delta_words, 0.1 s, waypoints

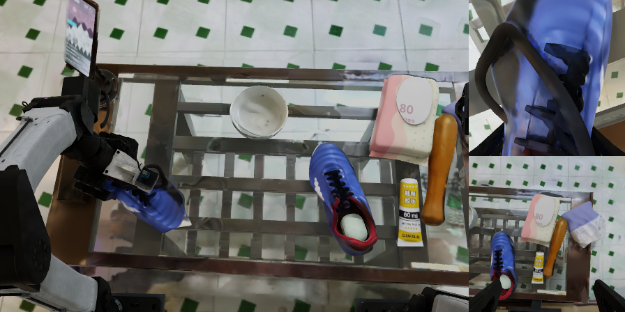R 330 564 273, -1 89 45, 100 1 0, 95. L -268 831 267, 15 98 -9, -42 -2 -91, 80. Camera 869, -5 94 35, 100 5 0

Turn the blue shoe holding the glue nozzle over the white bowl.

R left 26 down 1 away 4 close 20 L right 4 up 40 away 3 tipaway 1 close 40
